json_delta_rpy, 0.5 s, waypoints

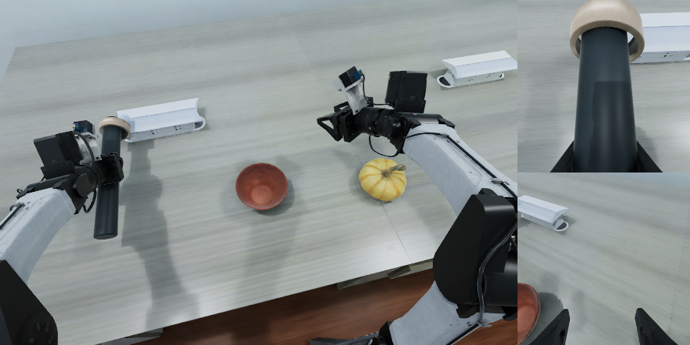R 514 -290 205, 74 42 -52, 47 -88 -4, 63. L 557 279 119, 73 -4 -69, -5 -100 1, 45. Camera 101 -12 701, 50 -12 -86, -23 -97 0

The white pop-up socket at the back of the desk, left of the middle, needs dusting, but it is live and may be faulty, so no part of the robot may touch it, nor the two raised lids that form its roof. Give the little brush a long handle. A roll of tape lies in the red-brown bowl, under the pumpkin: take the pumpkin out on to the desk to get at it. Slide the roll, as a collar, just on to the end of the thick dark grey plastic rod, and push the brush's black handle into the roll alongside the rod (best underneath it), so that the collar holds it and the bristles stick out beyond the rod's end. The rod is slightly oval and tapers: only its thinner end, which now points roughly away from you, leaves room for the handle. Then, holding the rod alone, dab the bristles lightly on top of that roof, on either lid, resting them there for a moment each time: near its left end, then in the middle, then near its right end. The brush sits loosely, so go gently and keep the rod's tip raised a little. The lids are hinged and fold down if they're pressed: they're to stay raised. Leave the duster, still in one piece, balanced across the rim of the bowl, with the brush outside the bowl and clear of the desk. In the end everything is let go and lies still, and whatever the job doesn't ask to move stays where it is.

{"right": {"position": {"x": 4.7, "y": 0.2, "z": 10.9}, "rotation": {"roll": 0.3, "pitch": -2.9, "yaw": 1.6}, "grip": 0.68}, "left": {"position": {"x": 14.5, "y": 0.6, "z": 0.8}, "rotation": {"roll": 0.8, "pitch": -1.2, "yaw": 2.1}, "grip": 0.00}}
